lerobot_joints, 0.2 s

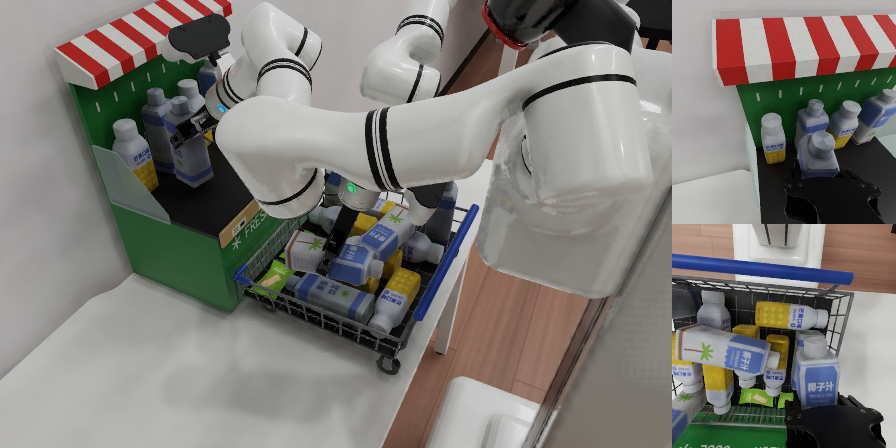R joints 109 112 -150 -72 75 76 -80, 285 93 182, 31 3 -95, -12 99 -1, 48. L joints -66 -92 120 82 -33 -67 -54, 564 52 306, 72 -18 -67, -24 -97 0, 46. Camera 6 646 783, 33 -68 -65, -90 -44 0
{"right_j1.pos": 108.9, "right_j2.pos": 112.5, "right_j3.pos": -149.8, "right_j4.pos": -71.5, "right_j5.pos": 74.6, "right_j6.pos": 75.6, "right_j7.pos": -80.2, "right_grip.pos": 78, "left_j1.pos": -65.8, "left_j2.pos": -92.4, "left_j3.pos": 120.4, "left_j4.pos": 81.9, "left_j5.pos": -32.9, "left_j6.pos": -67.0, "left_j7.pos": -54.0, "left_grip.pos": 74}

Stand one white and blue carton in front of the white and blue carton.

{"right_j1.pos": 109.7, "right_j2.pos": 111.0, "right_j3.pos": -150.4, "right_j4.pos": -72.0, "right_j5.pos": 74.9, "right_j6.pos": 76.3, "right_j7.pos": -85.5, "right_grip.pos": 9, "left_j1.pos": -65.8, "left_j2.pos": -92.4, "left_j3.pos": 120.4, "left_j4.pos": 81.9, "left_j5.pos": -32.9, "left_j6.pos": -67.0, "left_j7.pos": -54.0, "left_grip.pos": 3}
